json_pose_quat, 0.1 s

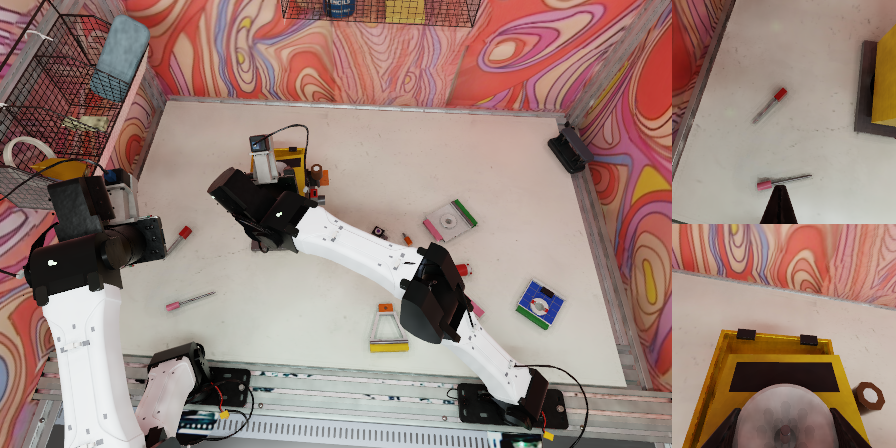R 386 177 188, 90 5 -44, 11 -99 12, 50. L 208 372 233, 56 15 -81, 26 -97 0, 0. Camera -87 24 853, 48 3 -88, 6 -100 0
{"right": {"position": [0.386, 0.177, 0.188], "rotation": [0.020, 0.844, 0.079, 0.531], "gripper": 0.050}, "left": {"position": [0.208, 0.372, 0.233], "rotation": [0.041, -0.945, -0.124, -0.301], "gripper": 0.000}}

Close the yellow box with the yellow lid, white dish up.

{"right": {"position": [0.387, 0.182, 0.200], "rotation": [-0.004, 0.833, 0.057, 0.550], "gripper": 0.006}, "left": {"rotation": [0.042, -0.944, -0.124, -0.301]}}
